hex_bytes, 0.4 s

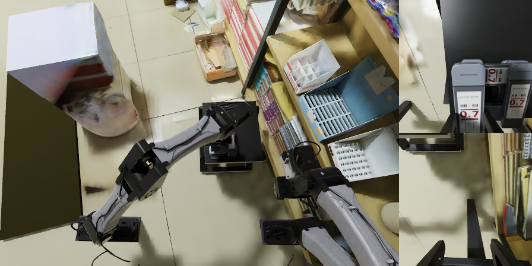R 294 768 61, 0 100 -1, 100 0 4, 56. L 61 791 249, -2 99 13, 100 1 4, 31. Camera 1158, 0 94 33, 100 0 0

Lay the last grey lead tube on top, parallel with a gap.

8008008008008008006457DC80088E80A7F680DFFF
